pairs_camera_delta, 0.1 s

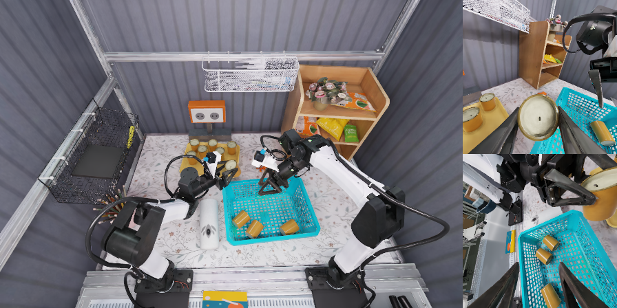R 107 119 736, -72 60 35, 12 -39 91, 59. L -2 50 816, 80 -46 38, 59 50 -64, 52. Camera 873, -1 -63 -77

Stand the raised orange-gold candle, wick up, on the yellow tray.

R: position x=+4 y=+21 z=+10 rotation rx=-7.7 ry=+10.2 rz=-0.2 grip=-1 | L: position x=-20 y=-22 z=+30 rotation rx=-1.6 ry=-7.8 rz=-5.1 grip=-41
